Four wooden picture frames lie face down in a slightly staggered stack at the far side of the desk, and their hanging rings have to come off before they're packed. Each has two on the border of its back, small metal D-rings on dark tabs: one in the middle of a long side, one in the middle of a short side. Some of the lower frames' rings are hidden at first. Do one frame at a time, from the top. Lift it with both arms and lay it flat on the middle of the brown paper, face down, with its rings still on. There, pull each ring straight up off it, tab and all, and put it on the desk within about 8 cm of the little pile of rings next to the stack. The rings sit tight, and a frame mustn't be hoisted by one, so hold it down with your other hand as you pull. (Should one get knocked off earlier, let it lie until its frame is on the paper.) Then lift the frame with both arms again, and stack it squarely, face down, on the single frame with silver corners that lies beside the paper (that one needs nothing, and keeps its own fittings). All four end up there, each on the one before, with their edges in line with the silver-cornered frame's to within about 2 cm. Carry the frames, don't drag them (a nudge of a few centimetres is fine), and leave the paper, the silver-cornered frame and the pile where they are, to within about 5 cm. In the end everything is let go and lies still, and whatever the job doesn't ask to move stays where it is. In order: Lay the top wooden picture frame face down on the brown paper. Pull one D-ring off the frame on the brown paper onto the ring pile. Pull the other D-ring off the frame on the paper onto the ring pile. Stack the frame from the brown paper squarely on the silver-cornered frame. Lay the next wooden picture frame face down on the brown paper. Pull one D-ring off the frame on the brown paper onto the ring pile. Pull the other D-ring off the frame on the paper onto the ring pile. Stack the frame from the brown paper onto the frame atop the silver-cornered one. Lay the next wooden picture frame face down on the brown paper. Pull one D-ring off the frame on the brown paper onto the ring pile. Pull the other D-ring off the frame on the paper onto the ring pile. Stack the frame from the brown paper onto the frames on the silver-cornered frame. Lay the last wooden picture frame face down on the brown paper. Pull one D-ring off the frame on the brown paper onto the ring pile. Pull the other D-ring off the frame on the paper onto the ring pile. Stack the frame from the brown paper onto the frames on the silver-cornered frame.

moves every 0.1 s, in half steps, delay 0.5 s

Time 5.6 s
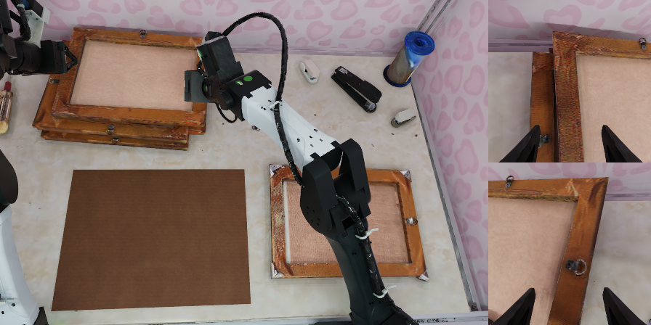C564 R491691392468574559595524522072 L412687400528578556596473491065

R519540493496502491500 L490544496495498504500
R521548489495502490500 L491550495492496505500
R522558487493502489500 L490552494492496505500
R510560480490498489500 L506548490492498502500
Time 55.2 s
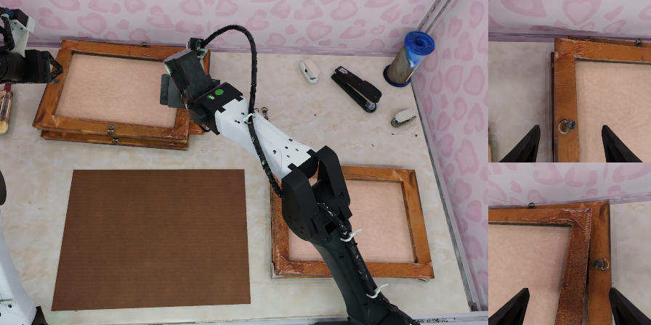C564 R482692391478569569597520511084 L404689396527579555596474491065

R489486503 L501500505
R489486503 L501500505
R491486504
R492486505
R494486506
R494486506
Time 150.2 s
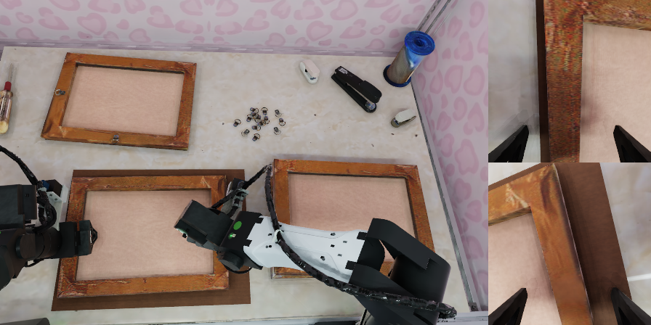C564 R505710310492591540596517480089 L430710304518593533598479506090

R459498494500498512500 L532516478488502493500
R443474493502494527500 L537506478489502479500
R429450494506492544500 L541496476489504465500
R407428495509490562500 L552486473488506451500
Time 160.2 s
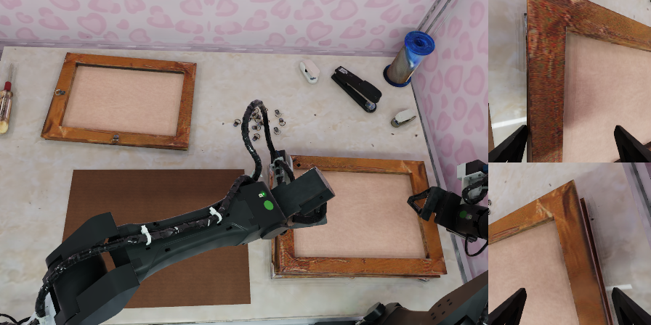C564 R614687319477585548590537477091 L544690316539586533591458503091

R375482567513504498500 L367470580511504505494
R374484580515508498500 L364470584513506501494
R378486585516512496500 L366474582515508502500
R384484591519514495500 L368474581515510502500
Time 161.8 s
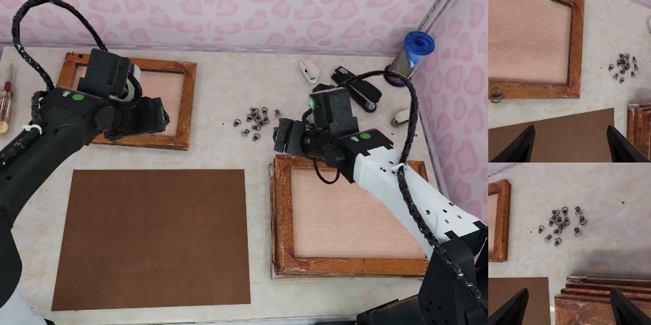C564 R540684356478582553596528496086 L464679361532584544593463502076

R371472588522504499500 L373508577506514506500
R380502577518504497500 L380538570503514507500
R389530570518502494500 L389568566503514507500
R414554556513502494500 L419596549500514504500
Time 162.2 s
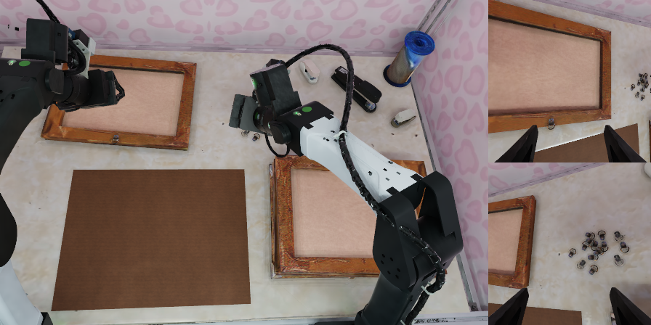C564 R518683371479578559597526500086 L440679375530583547594466499069

R434562546513502494500 L442610537501512503500
R460546532512504496500 L469590528503510502500
R471520529514504499500 L481560531510510504500
R479484522517502503500 L493528526511508502500
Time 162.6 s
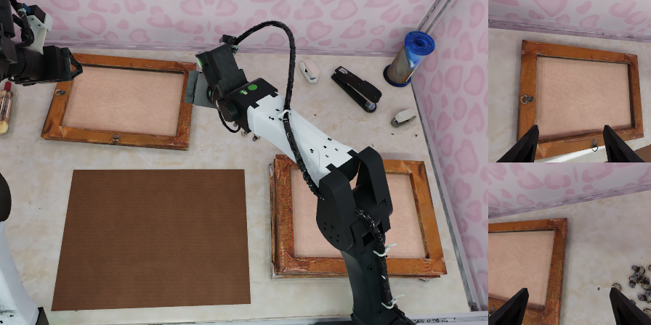C564 R495684386479572566597525504086 L416681390528581551595470496068

R480460521517502506500 L499514521509506501500
R484448518516502508500 L502510513
R483450516516502508500 L503510511
R484454514515502507500 L503512507
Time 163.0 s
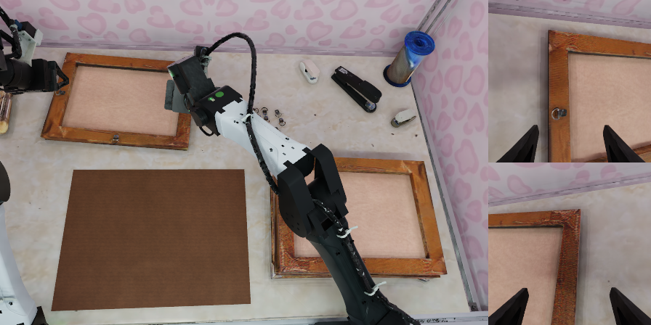C564 R485701392482573566598519505086 L405698394528583548596471493068

R484458514514502508500 L504514505
R484458514514502508500 L502514504
R484458514514500508500 L502514504
R484458514514500508500 L502516504
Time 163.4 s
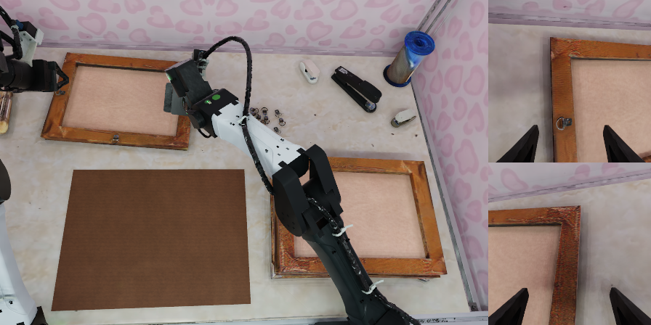C564 R484703392483573567598518505086 L404699396528582551596473490068

R485458512514500508500 L502514504
R485458512514502508500 L502516504
R485460512512502507500 L502514504
R487460511512502507500 L502514504
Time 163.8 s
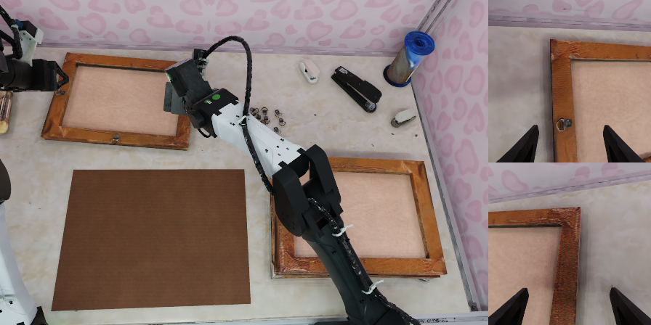C564 R484703393483573567598518505086 L404699396528581551596473490068

R487460511512502507500 L502514504
R487460511512502507500 L502516504
R487460511512502507500 L502516504
R487460511512502507500 L502514504
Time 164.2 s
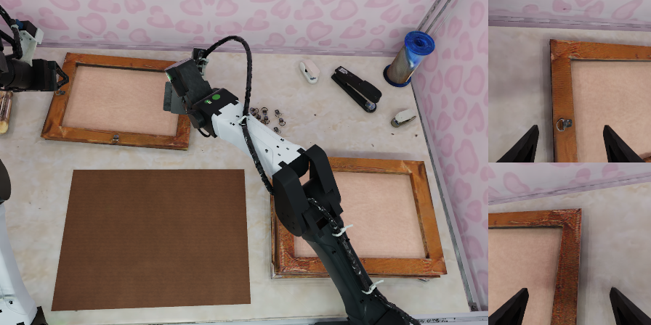C564 R484703393483572567598519505086 L404699396528581551596473490068

R487462511512502507500 L502514504
R489466510510500506500 L502514504
R493470507509500505500 L502514504
R499472506507500504500 L502514504
R500476504 L502514504
R501478503 L502514504
R501478503 L502514504
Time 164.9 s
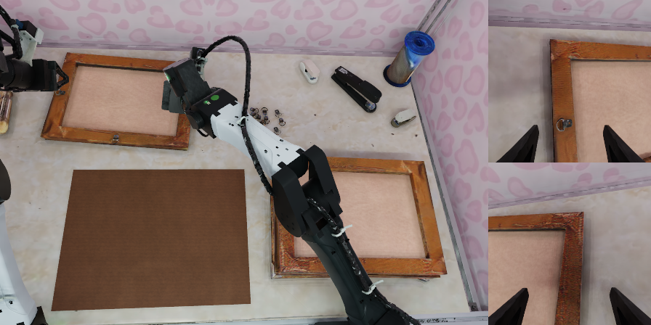C564 R483702393482570569598519505086 L404699396528581551596473490068

R502480501 L502508504
R502480501
R502480501 L500494504
R502480501 L500494504
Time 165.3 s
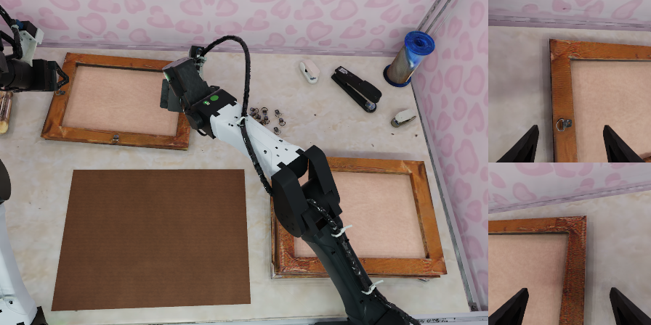C564 R482701394481569570598521506086 L404699396529581551596473490068

R502496497499500502500 L498506503499498502500
R503510495497500501500 L498516503
R502520492496498500500 L496524502498496503500
R501530491494498499500 L495528501496496502500
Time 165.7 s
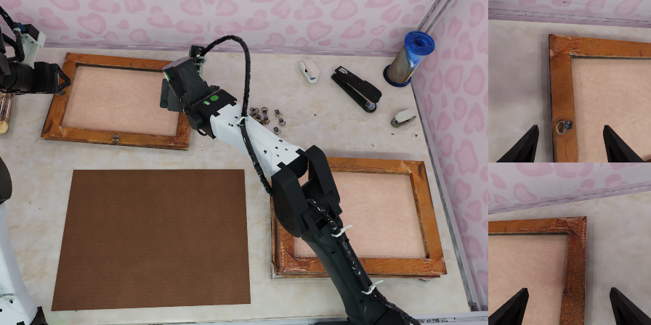C564 R482700394481569570598521506086 L404701396529582550595472490068

R499536490494498499500 L495532497495496504500
R497540489492496498500 L493536496493496503500
R498550487492496498500 L491536495493496503500
R497560486490494496500 L491536495494494506500
R498570485489494495500 L490536494494494506500
R496572484489494495500 L490536494494494506500
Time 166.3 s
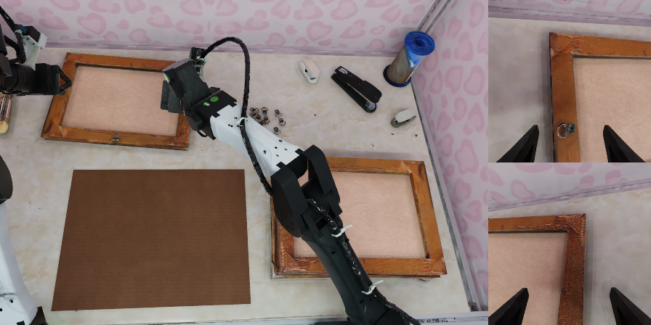C564 R482702394482569570598520506086 L404703396529582550595472490068

R494572482487494494500 L489532498494494506500
R495572481487492494500 L489536495494494506500
R495570481489492495500 L490538494492494505500
R494562482489492495500 L488540493492494505500
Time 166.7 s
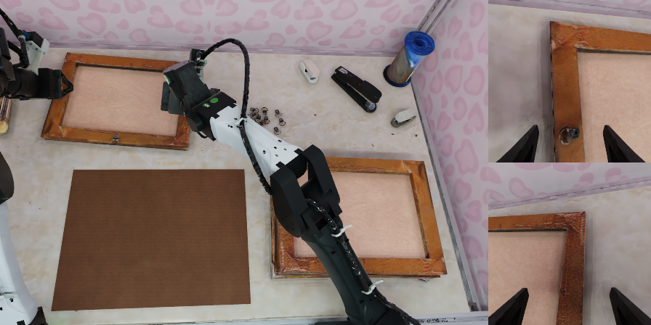C564 R482703394482569570598520506086 L404708396529582548595472490068

R482556480489490498500 L506544487489496503500
R470558472487488499500 L520548482487498499500
R459560468486486501500 L535550477485500498500
R453560462484484500500 L544554471482502496500
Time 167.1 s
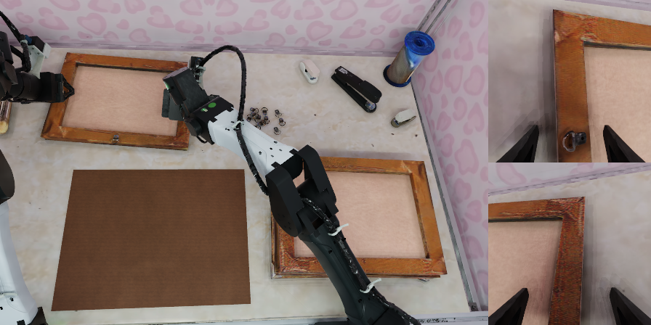C564 R482710393483572568598518506086 L404710396529583548596472491068

R453562457482484498500 L554556465477504495500
R454564456480484497500 L566560458474506493500
R448540454484480511500 L581550456473508483500
R428516449486474527500 L591538455473512472500
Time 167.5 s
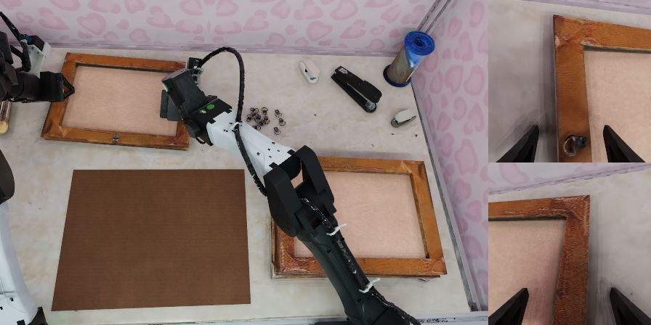C564 R480710393481570568598520507086 L404711397529582550595472490068

R406496443489468540500 L596528453470514461500
R386472437491462553500 L614518452470518449500
R363450433491456565500 L633508455470520437500
R342428429492450575500 L651500452471524428500
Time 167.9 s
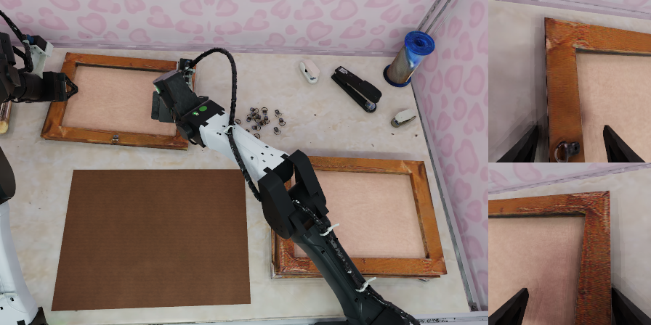C564 R475710392478570568597521509086 L407711398532580551594469489068

R343432427493450569500 L650502454471524436500
R343434427495448562500 L650504454474526442500
R345434424496448556500 L651504452474526447500
R343436423495446553500 L653506453475526449500
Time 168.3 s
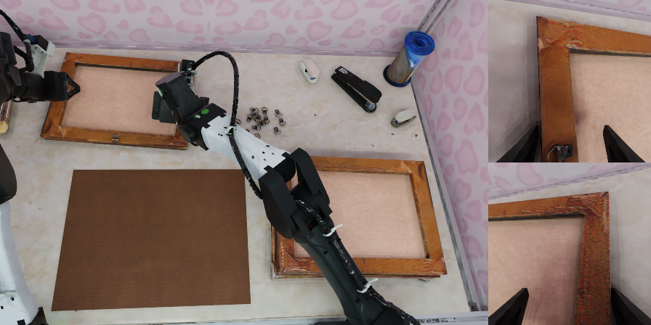C564 R475710392475568569596526509086 L407710398536579550593465489068

R344436421496446552500 L654506451475528449500
R344436421496446552500 L654506451475528449500
R344436421496446552500 L653506453475528449500
R344436421496446552500 L653506453475528449500
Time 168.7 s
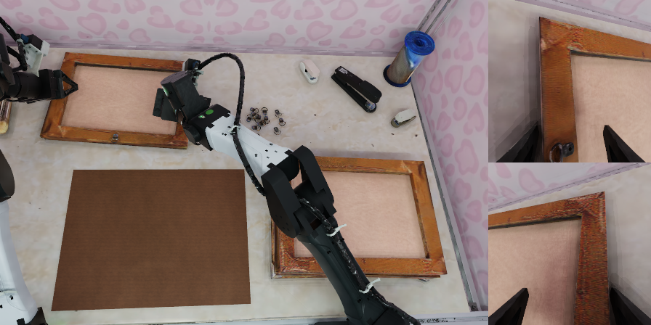C564 R475709393471566570594533507086 L407710398541576550590458490068

R342412425500446554500 L654488456478528451500
R341388426503446556500 L654470458481528451500
R342364429507446558500 L655454461485530451500
R341342431508446559500 L655436466487530452500
R340318432513446559500 L655420468490530452500
R339294434516446562500 L655402473494532452500
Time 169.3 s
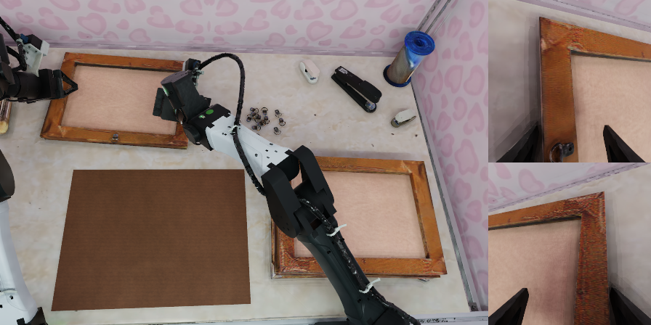C564 R475709393471566570594534507086 L407710398541576550590457490068

R336270439521446562500 L656388483500532453500
R335246444526448565500 L655372492507534455500
R334224450532448566500 L655362496511534455500
R333212452537448570500 L656356497515536456500
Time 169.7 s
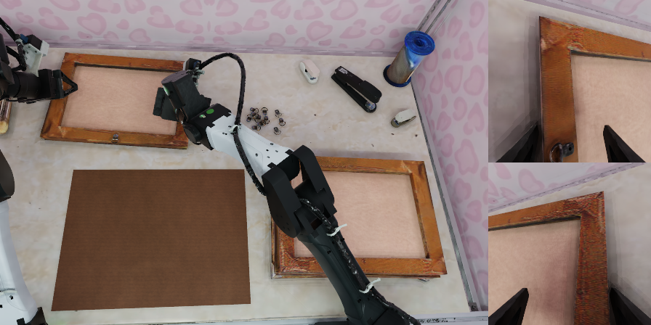C564 R475709393471566569594535507086 L407710397542577549590457492068

R335228448535448569500 L660374492511536455500
R340248444534448568500 L661388486509536454500
R341266442532448566500 L664394485509536454500
R342278441531448564500 L665402484507536455500
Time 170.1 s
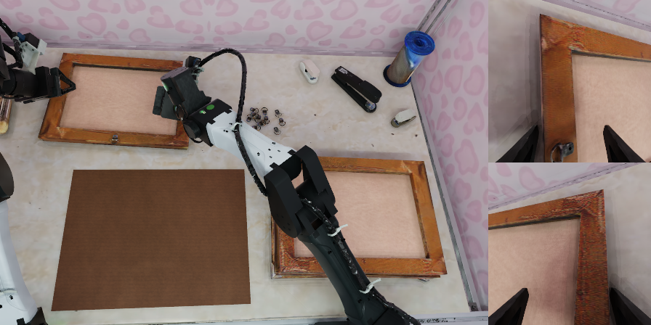C564 R475707392471568567594534506086 L407706396542578547589455493068

R342284441530448563500 L665402484507536455500
R342284441530448563500 L666402485508536453500
R342286441530448563500 L665402484508536453500
R342288441531448564500 L666402485509536454500
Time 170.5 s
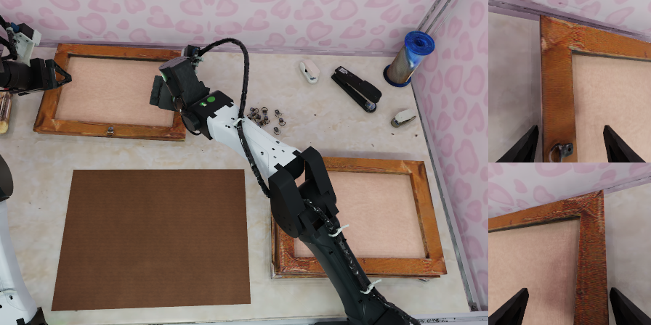C564 R474699394469566569593536507086 L406701398542577549590456493069

R342288441531448564500 L666402485509538454500
R342288441530448563500 L665400486509538454500
R342290441530448563500 L665398486509538454500
R342288441531448564500 L665398486509538454500
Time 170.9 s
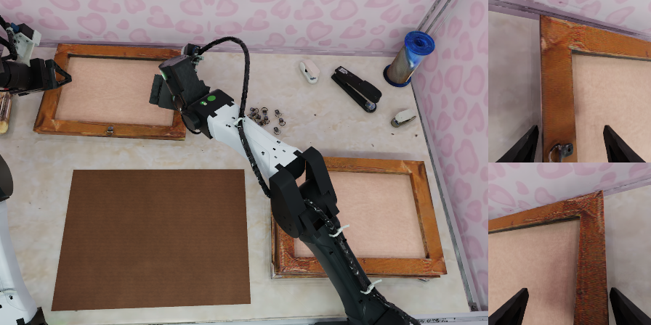C564 R474698394469566568593536507086 L406701398542577549590456493069

R342290441531448564500 L665398486509536454500
R342288441531448564500 L665398486509536454500
R351284425530452565500 L671390473510538452500
R360282410532454566500 L678382461513540452500
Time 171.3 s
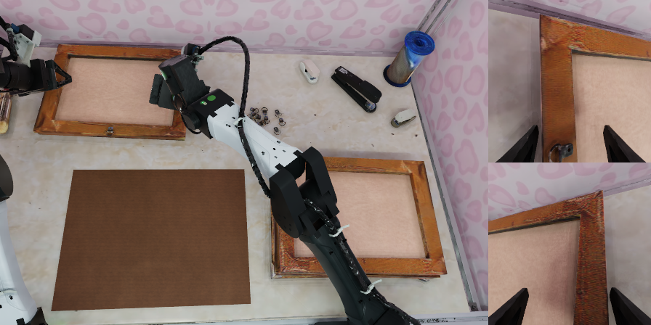C564 R474698394469566568593536507086 L406702397542577548589456493069

R371284388532454566500 L680384432513536452500
R373290378534454568500 L671372419518532455500
R376302373534454568500 L666362412523530458500
R377314368534454568500 L662360416528530458500
R378328362532454566500 L656370413529530459500
R377338359529454567500 L654382409528530458500
R378344358527454568500 L650392404526528457500
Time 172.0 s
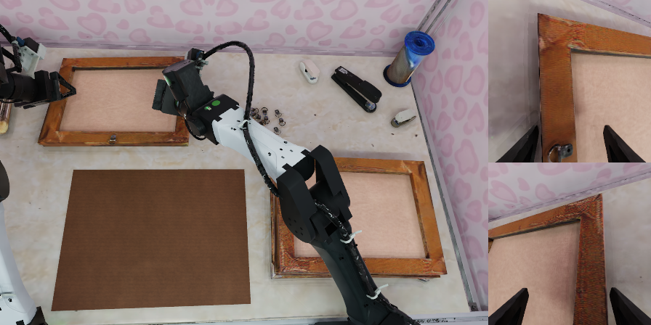C564 R477695387468567567593537507086 L409707389545578543588452496069

R378344358527454568500 L648396403523528458500
R379344356525454570500 L647398402523528458500
R380344359524454571500 L644400403523530458500
R380346359523454573500 L640406401522530457500
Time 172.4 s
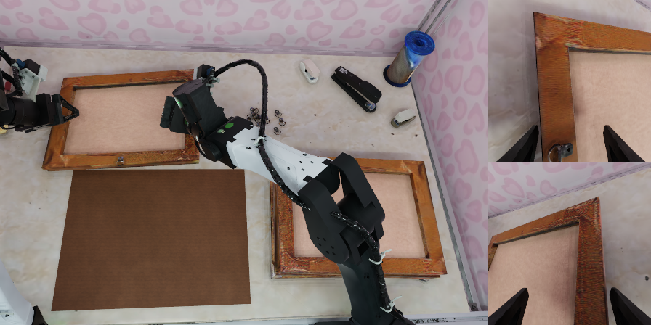C564 R483692373466564569592539509086 L414704373545578544587451497069

R380348359521454574500 L638414397520528456495
R379350356520454575500 L636420393520528456495
R379350356519454577500 L633426389518528455500
R378350358516454580500 L632428388517528454500
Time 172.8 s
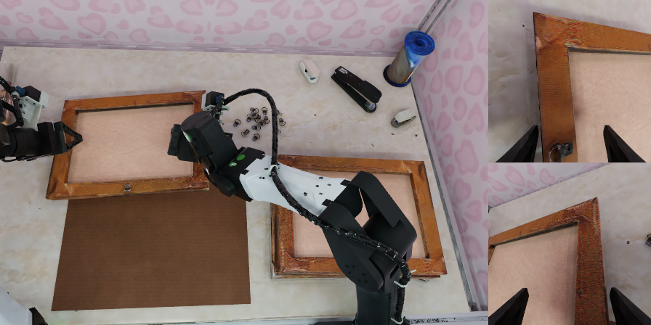C564 R488692358466564569592538510086 L419703355544577546587451498069

R380350359514454581500 L631434386512528453500
R381352361513456583500 L630442383510528452500
R381354361510456583500 L627452381508528453500
R377368371506458586500 L621470386508528453500
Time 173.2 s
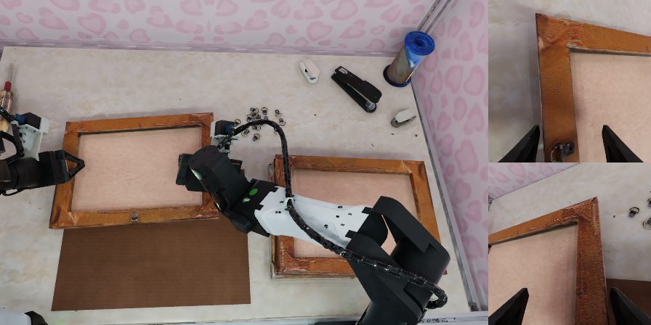C564 R493693342466563570592538511086 L424701339543576549588452498066

R374380381505460588500 L616484395508526453500
R364392408505460588500 L609496421506528452500
R357396431505462588500 L601500447504528451500
R349384455505464588500 L593488470504528451500
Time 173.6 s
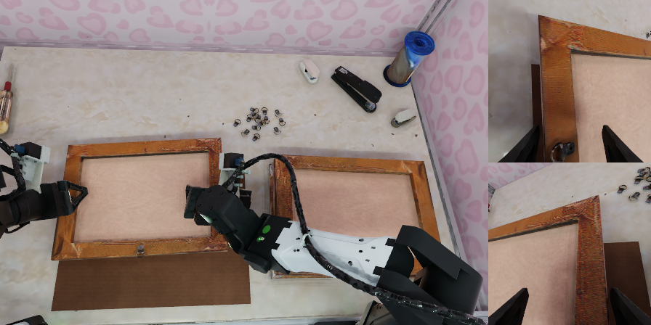C564 R498694325465563569592537513086 L429700323541575552588453498066

R347382463503464586500 L591476478506528452500
R346380464504464585500 L589468477505526454500
R347384463503464584500 L590468475503526453500
R350388462502462581500 L590472471500526453500
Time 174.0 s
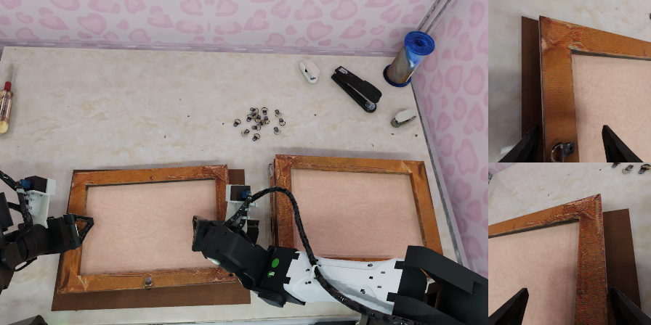C564 R502700312464564568592536514086 L433705310540575552589453500066

R351392460500462580500 L591474469499528452500
R352396459500462577500 L593476468497528451500
R352400459498460576500 L592480465496526453500
R352396459500462577500 L592478465496526453500
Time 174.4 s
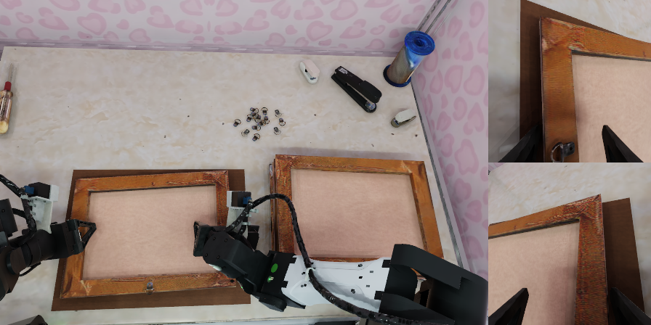C564 R502703311464565567592537514086 L433708309539576552588453501066

R352388459500460577500 L592478465496526453500
R352384459500460577500 L593478463496528453500
R351380460501460575500 L593478463496528453500
R351380460501460575500 L593478463496528453500
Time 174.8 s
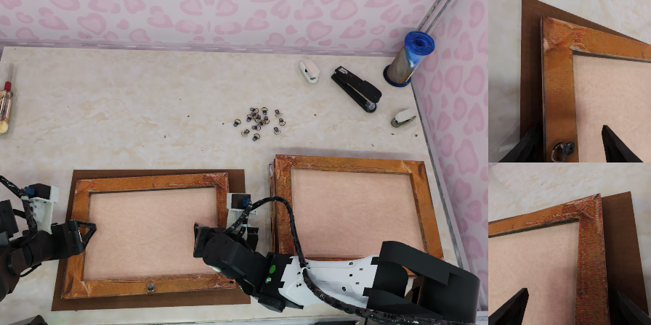C564 R502706311464565567592537513087 L433709308539576552588453501065

R351380460501460575500 L593478463496528453500
R351380460501460575500 L593478463496528453500
R351380460501460575500 L593478463496528453500
R381400469500468561500 L574480470495522462500
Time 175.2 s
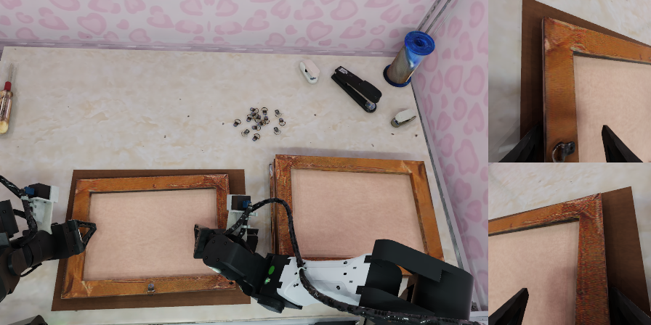C564 R502708311464565567592538513087 L433709309539576552588453502065

R412420479502478546500 L557484479497516470500
R439440489502486532500 L541486487498512480500
R469460497502494515500 L522488495499506490500
R490462501503496511500 L505484499499504495500
R511464505502500504500 L489478503501500498500
R511444505 L490454501
R511432502 L496432502
R499454495503488495488 L502442497500514504500
R492482490506476487488 L505466489494524510500
R482516480513456475472 L507494476487542520495
R468526471520438470478 L507502469488556528495
